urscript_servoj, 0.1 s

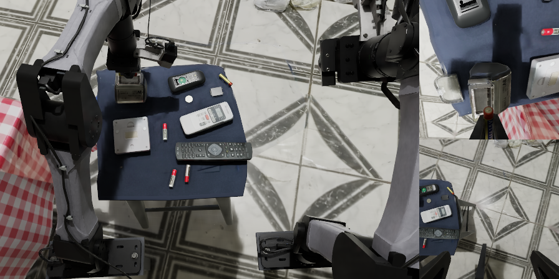R joints -12 76 99 -84 -6 -13, 277 -269 310, 50 1 -86, 4 -100 1, 92. L joints -12 129 120 -86 -3 78, 410 153 93, -8 8 -99, -100 1 8, 9. Camera -43 -28 814, 36 0 -93, -4 -100 -1
servoj([-0.2111, 1.3208, 1.7355, -1.4583, -0.1020, -0.2206]) # right
rq_move(0) # right
servoj([-0.2141, 2.2540, 2.0996, -1.5007, -0.0485, 1.3631]) # left
rq_move(230) # left

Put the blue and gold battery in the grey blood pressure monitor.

servoj([-0.2125, 2.2488, 2.0939, -1.4876, -0.0476, 1.3678]) # left
rq_move(255) # left
